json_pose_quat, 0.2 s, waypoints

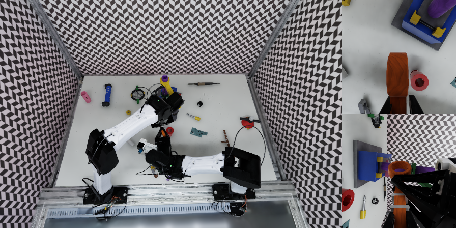R 255 32 172, 98 4 -17, 17 8 98, 14. L 311 45 163, 32 8 -95, 29 -96 2, 20. Camera -92 19 943, 49 -3 -87, -3 -100 2
{"right": {"position": [0.255, 0.032, 0.172], "rotation": [0.462, 0.511, 0.570, 0.448], "gripper": 0.014}, "left": {"position": [0.311, 0.045, 0.163], "rotation": [0.017, -0.975, -0.147, -0.165], "gripper": 0.020}}

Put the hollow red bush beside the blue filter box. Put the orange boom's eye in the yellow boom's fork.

{"right": {"position": [0.255, 0.031, 0.170], "rotation": [0.463, 0.511, 0.571, 0.446], "gripper": 0.000}, "left": {"rotation": [0.018, -0.976, -0.145, -0.164], "gripper": 0.000}}
